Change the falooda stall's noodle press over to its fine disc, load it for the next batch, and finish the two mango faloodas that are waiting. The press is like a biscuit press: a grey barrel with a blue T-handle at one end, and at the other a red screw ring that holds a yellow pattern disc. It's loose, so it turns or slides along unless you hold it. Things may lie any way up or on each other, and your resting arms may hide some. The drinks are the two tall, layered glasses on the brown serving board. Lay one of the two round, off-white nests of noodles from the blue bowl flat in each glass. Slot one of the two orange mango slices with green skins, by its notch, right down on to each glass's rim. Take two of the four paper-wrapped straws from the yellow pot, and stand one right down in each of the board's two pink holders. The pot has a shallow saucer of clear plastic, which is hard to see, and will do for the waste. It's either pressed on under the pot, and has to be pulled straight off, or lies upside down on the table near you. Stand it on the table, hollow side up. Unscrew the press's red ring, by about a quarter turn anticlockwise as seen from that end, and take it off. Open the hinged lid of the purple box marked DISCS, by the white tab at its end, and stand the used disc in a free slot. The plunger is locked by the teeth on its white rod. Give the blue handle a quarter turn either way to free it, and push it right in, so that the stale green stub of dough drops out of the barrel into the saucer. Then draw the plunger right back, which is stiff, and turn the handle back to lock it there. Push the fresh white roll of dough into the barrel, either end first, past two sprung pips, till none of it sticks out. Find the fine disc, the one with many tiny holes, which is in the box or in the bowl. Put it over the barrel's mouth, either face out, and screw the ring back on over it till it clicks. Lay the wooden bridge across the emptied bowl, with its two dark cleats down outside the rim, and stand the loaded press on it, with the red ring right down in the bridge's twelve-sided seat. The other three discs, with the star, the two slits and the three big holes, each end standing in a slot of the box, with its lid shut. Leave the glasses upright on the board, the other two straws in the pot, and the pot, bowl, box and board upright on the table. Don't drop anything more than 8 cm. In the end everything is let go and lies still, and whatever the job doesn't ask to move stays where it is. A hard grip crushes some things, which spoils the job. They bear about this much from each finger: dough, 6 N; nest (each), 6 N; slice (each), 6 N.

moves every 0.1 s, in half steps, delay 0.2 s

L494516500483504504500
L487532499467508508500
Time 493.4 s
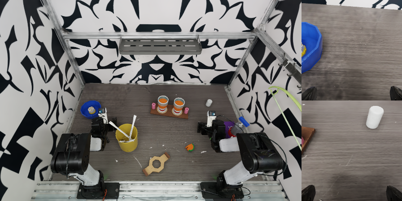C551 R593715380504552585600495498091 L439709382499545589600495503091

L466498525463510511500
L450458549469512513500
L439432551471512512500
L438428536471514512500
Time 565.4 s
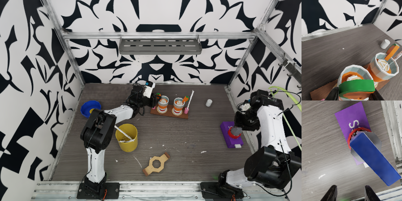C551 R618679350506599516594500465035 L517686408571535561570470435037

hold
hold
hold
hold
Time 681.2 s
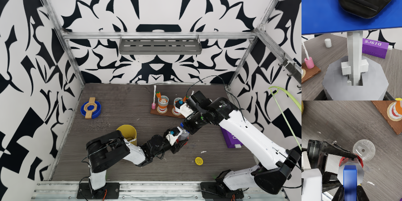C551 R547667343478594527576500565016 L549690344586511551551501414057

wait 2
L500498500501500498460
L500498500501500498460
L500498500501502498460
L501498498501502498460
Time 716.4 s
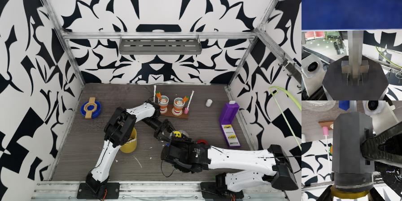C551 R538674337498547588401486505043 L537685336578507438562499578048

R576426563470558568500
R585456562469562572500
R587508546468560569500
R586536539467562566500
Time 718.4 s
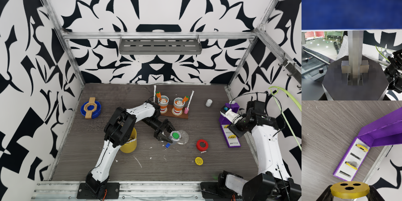C551 R614681351509589546579466551043 L537685336578507438562499578048

R555584498526556554500
R548598493521548545500
R525586503517530533500
R507568516518514520500
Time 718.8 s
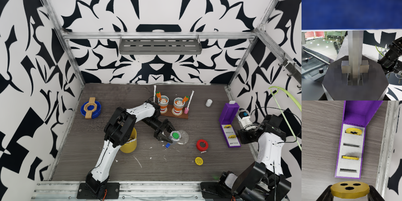C551 R627694346504587549598487514043 L537685336578507438562499578048

R496540526517504511500
R492530525514500508500
R495512524513500505500
R495502522513500505500
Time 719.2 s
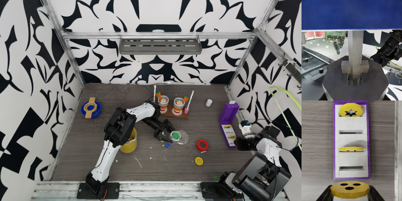C551 R628708343500588548600498504043 L537685336578507438562499578048

R495496522513498505500
R494496521512498507500
R493496519510498506500
R493496517510498506500
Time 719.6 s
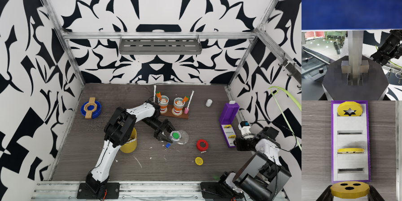C551 R629709344500587549600498504043 L537685336578507438562499578048

R492496514509500506500
R494498510505500504500
R496500505
hold
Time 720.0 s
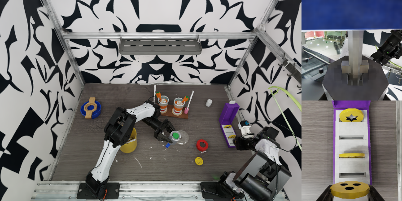C551 R628709345498585553600499504043 L537685336578507438562499578048

hold
hold
hold
R504510501499498497500
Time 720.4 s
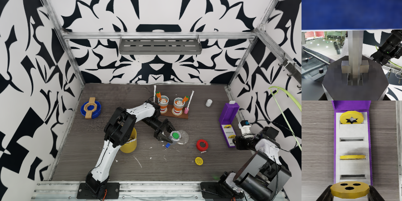C551 R628709346498585553600500503043 L537685336578507438562499578048

R507520503500498496500
R504528501497496497500
R501530498495496496500
R503516499498496495500
R504508500498496495500
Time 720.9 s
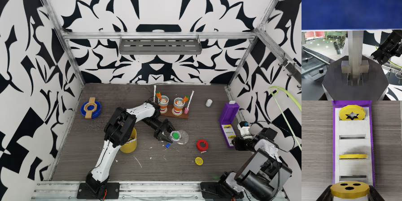C551 R628712346497585552600502503043 L537685336578507438562499578048

R506500500499498493500
R506500500498498495500
R506500500498498495500
R504500500498498495500
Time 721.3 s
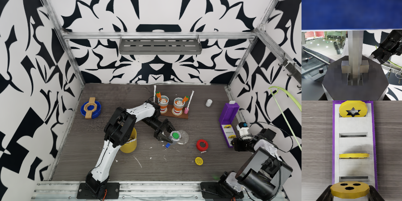C551 R627714345496585552600502504043 L537685336578507438562499578048

R504500500
R504498500
R504498501
hold
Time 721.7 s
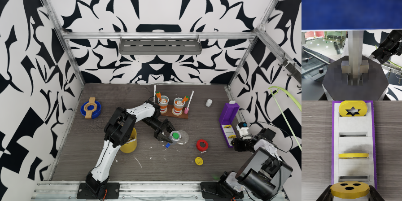C551 R628714345497586551600501504043 L537685336578507438562499578048

hold
hold
R501496503
R501496503
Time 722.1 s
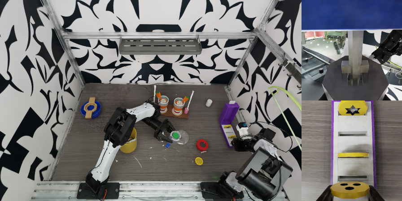C551 R628714345498586551600500505042 L537685336578507438562499578048

hold
hold
R502498501
R502498501
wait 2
R503502503
R505504504503500499500
R505508504
R503510503
R502514501
R499518497
R497520497
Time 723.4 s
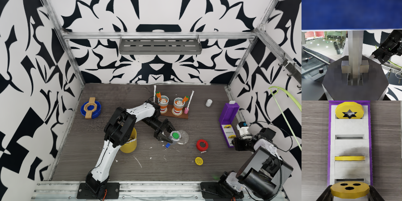C551 R629714347499585552600498505042 L537685336578507438562499578048

R495522496
R492524493
R490526492496500505500
R489522489496500505500
